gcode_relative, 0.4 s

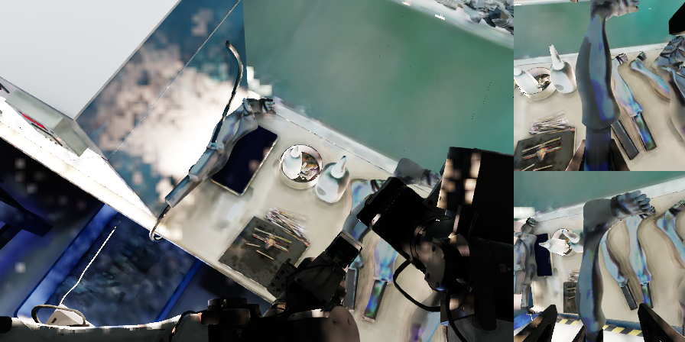R 385 -80 227, 40 26 -88, -9 -94 -32, 79. L 305 -37 149, 81 -14 -57, -18 -98 0, 21. Camera 150 0 756, 35 20 -91, 50 -87 0

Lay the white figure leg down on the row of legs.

T1 G91 G1 X0.6 Y9.3 Z-10.4 A-3.7 B5.1 C-0.1 S79.6
T2 G91 G1 X0.8 Y-0.8 Z1.0 A-0.2 B-0.2 C0.2 S0.0
